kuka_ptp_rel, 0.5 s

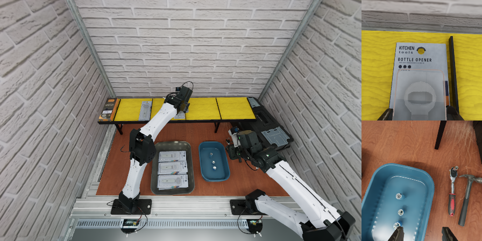R joints 26 54 50 -47 7 7, 248 -208 197, 61 16 -78, 27 -96 1, 42. L joints -32 127 129 -55 -22 -29, 512 68 222, 67 3 -74, 5 -100 1, 50. Camera -124 61 886, 63 -1 -78, 0 -100 1

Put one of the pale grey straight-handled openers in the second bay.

R: GRIP(42.5)
L: PTP_REL {A1 -0.62, A2 1.19, A3 2.18, A4 -1.20, A5 -0.35, A6 -0.55}
L: GRIP(48.3)
